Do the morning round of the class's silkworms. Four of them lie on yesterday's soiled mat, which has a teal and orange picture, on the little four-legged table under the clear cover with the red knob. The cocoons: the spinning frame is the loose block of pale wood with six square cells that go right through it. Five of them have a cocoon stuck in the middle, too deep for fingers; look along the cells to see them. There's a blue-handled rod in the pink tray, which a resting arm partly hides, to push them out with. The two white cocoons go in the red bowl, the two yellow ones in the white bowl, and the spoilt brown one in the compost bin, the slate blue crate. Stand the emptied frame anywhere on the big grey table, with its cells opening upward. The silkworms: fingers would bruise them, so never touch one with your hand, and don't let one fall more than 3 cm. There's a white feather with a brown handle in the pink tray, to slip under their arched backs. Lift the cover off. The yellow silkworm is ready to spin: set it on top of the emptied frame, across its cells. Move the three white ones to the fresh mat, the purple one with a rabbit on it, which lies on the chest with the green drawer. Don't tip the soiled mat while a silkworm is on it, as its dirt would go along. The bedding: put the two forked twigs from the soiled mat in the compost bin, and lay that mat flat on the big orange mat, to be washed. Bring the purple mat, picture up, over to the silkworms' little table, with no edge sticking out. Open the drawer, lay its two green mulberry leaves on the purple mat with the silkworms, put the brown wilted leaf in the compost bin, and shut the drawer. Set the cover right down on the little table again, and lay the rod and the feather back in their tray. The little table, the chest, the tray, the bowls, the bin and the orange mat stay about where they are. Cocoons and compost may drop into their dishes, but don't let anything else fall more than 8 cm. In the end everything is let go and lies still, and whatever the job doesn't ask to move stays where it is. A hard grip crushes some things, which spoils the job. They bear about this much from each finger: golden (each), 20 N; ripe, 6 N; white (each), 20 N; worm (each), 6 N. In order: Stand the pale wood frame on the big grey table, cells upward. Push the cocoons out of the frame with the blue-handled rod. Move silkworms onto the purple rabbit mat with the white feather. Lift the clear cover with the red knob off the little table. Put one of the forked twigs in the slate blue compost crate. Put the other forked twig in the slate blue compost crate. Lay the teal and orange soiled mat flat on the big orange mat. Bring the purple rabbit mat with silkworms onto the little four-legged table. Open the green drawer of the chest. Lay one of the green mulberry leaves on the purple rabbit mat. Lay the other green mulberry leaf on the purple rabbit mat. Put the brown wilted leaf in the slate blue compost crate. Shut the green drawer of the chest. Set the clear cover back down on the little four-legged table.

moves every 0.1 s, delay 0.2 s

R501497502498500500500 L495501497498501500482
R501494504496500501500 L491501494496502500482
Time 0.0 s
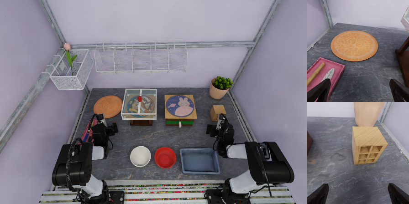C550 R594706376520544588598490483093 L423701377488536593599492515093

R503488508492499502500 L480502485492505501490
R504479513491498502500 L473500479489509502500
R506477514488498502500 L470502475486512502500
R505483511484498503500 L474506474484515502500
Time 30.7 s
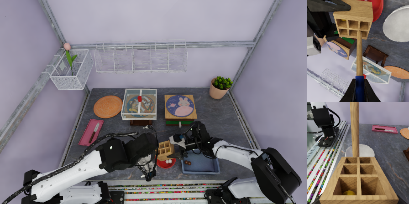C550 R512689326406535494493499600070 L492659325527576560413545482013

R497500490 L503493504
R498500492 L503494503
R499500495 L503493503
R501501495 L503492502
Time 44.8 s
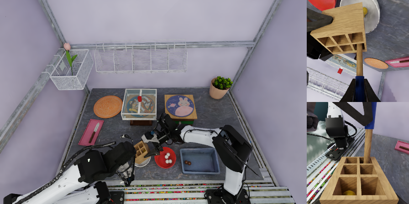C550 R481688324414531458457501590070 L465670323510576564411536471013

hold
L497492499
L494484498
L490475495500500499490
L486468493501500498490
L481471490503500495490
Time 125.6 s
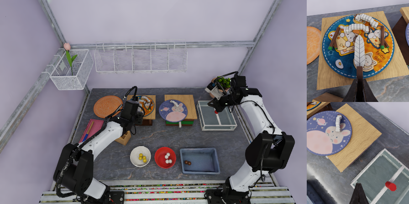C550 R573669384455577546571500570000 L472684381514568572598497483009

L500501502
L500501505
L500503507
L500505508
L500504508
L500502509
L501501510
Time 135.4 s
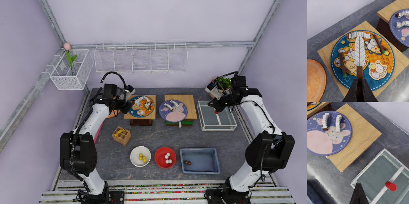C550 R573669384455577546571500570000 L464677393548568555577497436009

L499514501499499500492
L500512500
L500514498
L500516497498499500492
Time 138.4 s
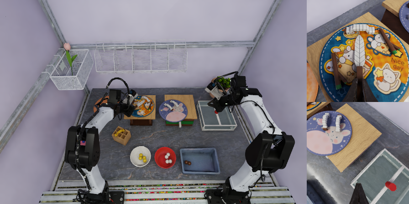C550 R573669384455577546571500570000 L467688397548568556578497437009

L509497513
L509497513502500499492
L509497514
L509496515503501499492
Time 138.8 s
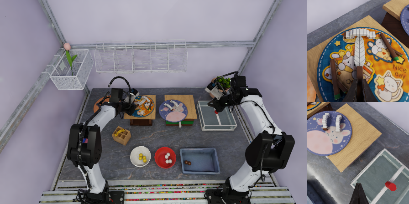C550 R573669384455577546571500570000 L469689400548568556578496437009

L510495516503501499492
L508490512505501497492
L507485509507501495492
L505478506507501494492
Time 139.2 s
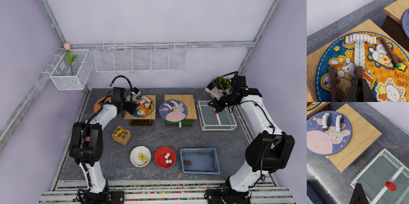C550 R573669384455577546571500570000 L471689402549566556578496437009

L504474502507501494492
L506469498507501494492
L508463495508502494492
L518465488508503495492
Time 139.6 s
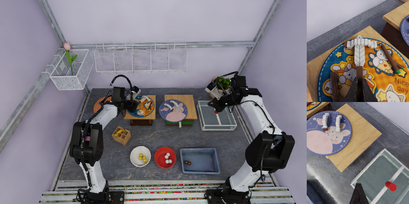C550 R573669384455577546571500570000 L472686403551563559578496438009

L527472481507504496492
L536482473504506498492
L538488471503507499492
L528489478503505499492
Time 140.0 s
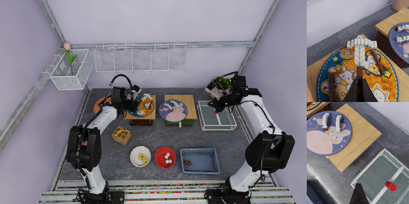C550 R573669384455577546571500570000 L478680398555559560576496435009

L525489479503504499492
L527487478504504499492
L523487483504503499492
L526486481504502499492
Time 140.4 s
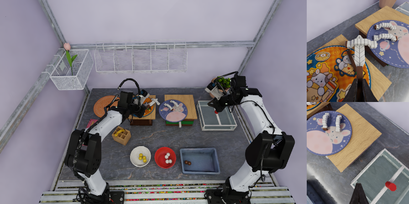C550 R573669384455577546571500570000 L488681390558559556571496430009

L526487482504501499492
L519488486504500499492
L517493487503501500492
L513497491502501501492
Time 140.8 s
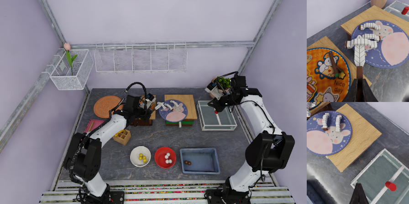C550 R573669384455577546571500570000 L497681382560560553568496427009

L509498494
L506501497501500501492
L504505498500501502492
L502508500499500502492
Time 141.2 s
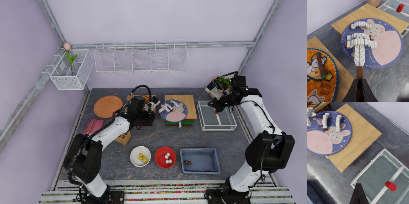C550 R573669384455577546571500570000 L500682380560561552567497426009

L502507500
L502510500499501502492
L502513500498501503492
L502515501498501503492
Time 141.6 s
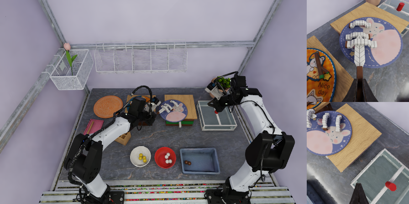C550 R573669384455577546571500570000 L500683380559561552568497427009

L502515500498501503492
L503514500498501503492
L503512500498501503492
L502510500
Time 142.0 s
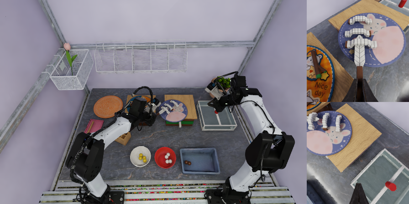C550 R573669384455577546571500570000 L500686380558563551568497427009

L502507500
L502505500
L502504500
L502504500
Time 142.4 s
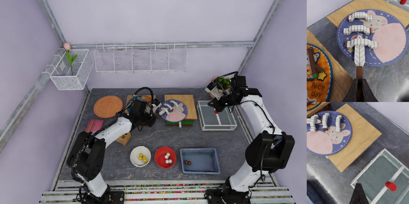C550 R573669384455577546571500570000 L500688380557564551568497427009

L501503500
hold
hold
hold
L501498501
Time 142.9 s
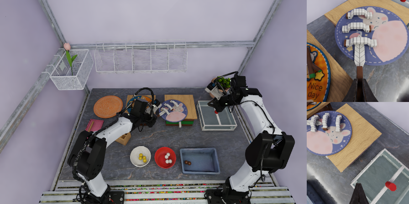C550 R573669384455577546571500570000 L500689379557565550568497426009

L501498501
L501497502
L501498501
hold
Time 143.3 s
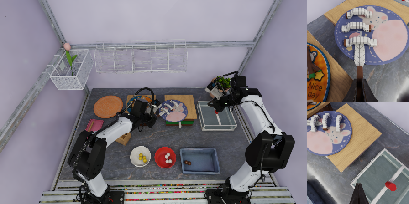C550 R573669384455577546571500570000 L501689379557566550567497426009

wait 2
L498500498500501499492
L497500495500501498492
L493500492
L490501488
L489498485
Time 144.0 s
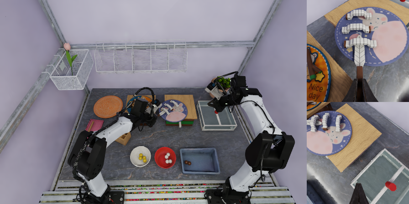C550 R573669384455577546571500570000 L501689379557566549567497426009

L486497483
L484498483
L483498483
L481496483
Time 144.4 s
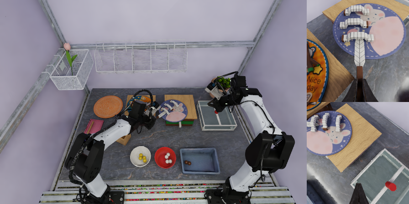C550 R573669384455577546571500570000 L498689376558565549567497425009

L480494483
L483480485500500500492
L486466486
L485459488499499500492
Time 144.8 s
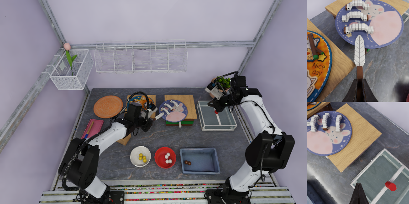C550 R573669384455577546571500570000 L493688372557565550567497426009

L481454491
L468468491499494499492
L458484488498491499492
L454495487498490499492
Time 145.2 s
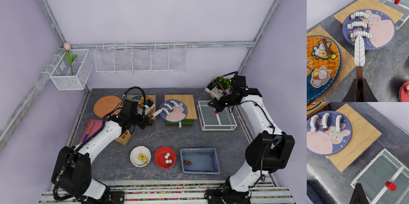C550 R573669384455577546571500570000 L489675371556564552569499427009

L453502486498489499492
L454504487498489499492
L454503488498489499492
L466502490499492499492
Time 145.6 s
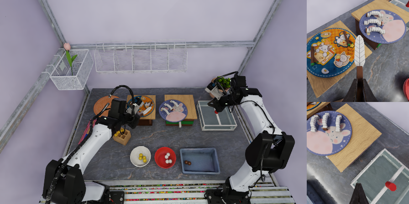C550 R573669384455577546571500570000 L474674369549565559578498437009

L466502489499493499492
L464503488500492498492
L456503488500490498492
L467502489500492498492
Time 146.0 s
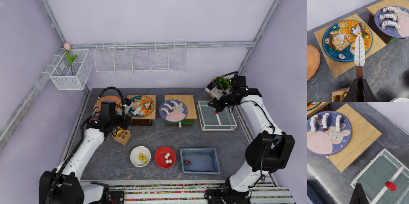C550 R573669384455577546571500570000 L461674369542565564584498447009

L469501490500493498492
L467503489500493498492
L458504488500490498492
L468503489500493499492
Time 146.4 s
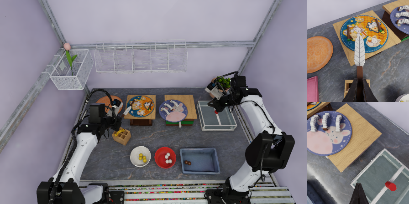C550 R573669384455577546571500570000 L448673368534564569590498457009

L471505490500494498492
L469509490500495498492
L461512490500492498492
L462517492501493498492
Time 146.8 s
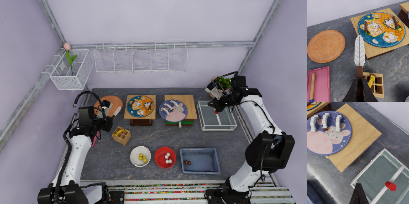C550 R573669384455577546571500570000 L436674366526564572594498467009

L466520495502495498492
L467522497503496499492
L469526500503497499492
L471529502503498499492
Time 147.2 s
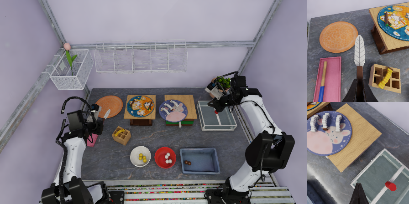C550 R573669384455577546571500570000 L422680364519565574597497478009

L473530504504499499492
L481521504504501500492
L481520504505501500492
L480521505506501500492
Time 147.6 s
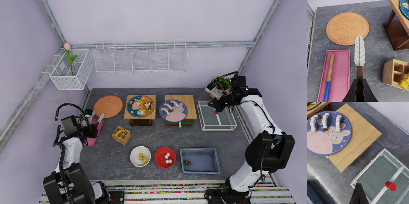C550 R573669384455577546571500570000 L412691364516566573598496483009

L475530503505499500492
L481525502503500499492
L483524503504500500492
L483523504505501501492
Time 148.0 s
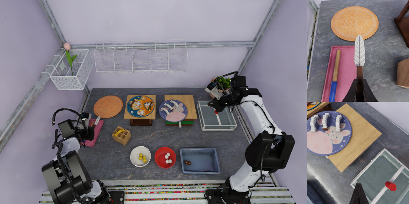C550 R573669384455577546571500570000 L404700365514566574599495485009

L483526502505500500492
L489528500504500500492
L496523500505501500492
L500518500505502500492
